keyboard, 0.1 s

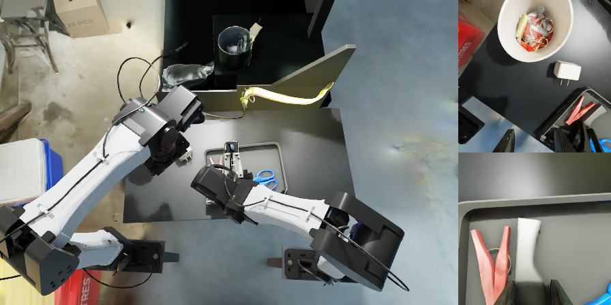R 17 851 222, -1 83 56, 100 -1 4, 33. L -142 709 227, -12 99 12, 73 1 68, 36. Camera 876, 1 95 32, 100 -1 0

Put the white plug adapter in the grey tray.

R> r7 j1 L> x1
